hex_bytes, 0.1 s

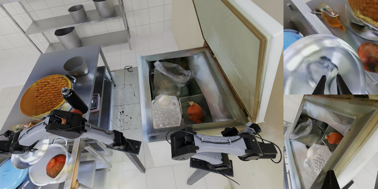R 340 765 301, 10 60 80, 54 64 -54, 0. L -755 738 270, -58 71 39, 54 -2 84, 19. Camera 1243, -11 80 59, 99 14 0

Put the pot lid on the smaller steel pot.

800800800800800800FFF78C7E17B67D97FC834FFF
